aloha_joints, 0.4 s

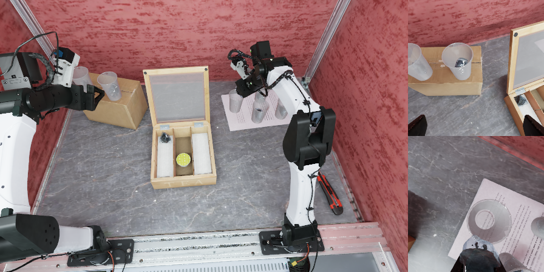R joints 8 123 117 -53 -11 -19, 527 -197 165, 47 27 -84, 51 -86 1, 23. L joints 8 81 93 -53 22 16, 384 297 335, 75 -26 -60, -32 -95 2, 93. Camera -114 -22 821, 55 -2 -83, -5 -100 -1
[0.147, 1.406, 1.615, -0.917, 0.385, 0.282, 0.97, 0.142, 2.143, 2.042, -0.925, -0.199, -0.340, 0.24]

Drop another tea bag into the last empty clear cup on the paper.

[0.147, 1.406, 1.615, -0.917, 0.385, 0.282, 0.97, 0.113, 2.181, 2.114, -0.898, -0.236, -0.310, 0.00]
